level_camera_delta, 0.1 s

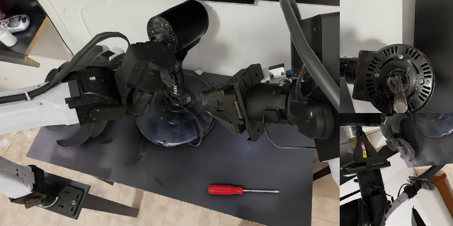R 21 372 203, -72 58 39, 27 75 -60, 29. L -74 416 374, 19 34 92, 10 -94 33, 7. Camera 781, -12 89 44, 99 14 0

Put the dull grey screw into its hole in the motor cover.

R500500500500500500501 L504501504500500500493
